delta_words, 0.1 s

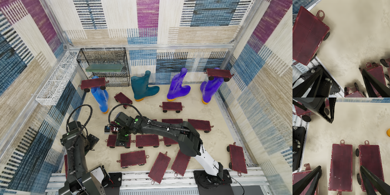R -189 778 321, -60 80 -1, -4 -2 100, 92. L -345 781 246, -11 99 8, 45 -2 89, 92. Camera 879, -1 78 63, 100 2 0

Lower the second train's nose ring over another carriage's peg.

R left 10 down 5 away 1 tipnear 1 cw 2 tipright 2 open 1 L left 41 down 2 near 19 cw 19 tipleft 2 open 1
